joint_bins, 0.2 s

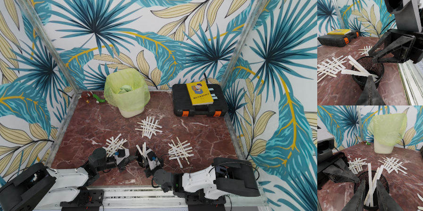R joints 82 78 16 48 45 12, 166 -7 132, 80 57 -20, 58 -82 -4, 24. L joints -40 72 4 54 34 11, 165 45 106, 25 -94 -21, -97 -25 -3, 0. Camera -95 -62 877, 62 -2 -79, -2 -100 1

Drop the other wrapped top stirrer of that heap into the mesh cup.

127 128 128 129 128 128 66 128 128 128 128 128 128 0
